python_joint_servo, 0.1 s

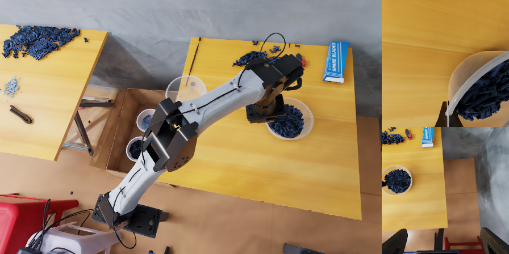R joints -13 77 99 -85 -6 -11, 269 -347 811, 47 0 -88, -2 -100 -1, 92. L joints -41 143 130 -68 9 -56, 373 -60 546, 1 -21 -98, 25 -95 21, 3. Camera 65 20 1221, 33 20 -92, 24 -96 -12
right.servo_j([-0.235, 1.337, 1.721, -1.484, -0.109, -0.192])
right.gripper.move(0.092)
left.servo_j([-0.721, 2.494, 2.266, -1.195, 0.148, -0.981])
left.gripper.move(0.003)

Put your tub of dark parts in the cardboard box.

left.servo_j([-0.711, 2.444, 2.295, -1.211, 0.151, -0.971])
left.gripper.move(0.000)
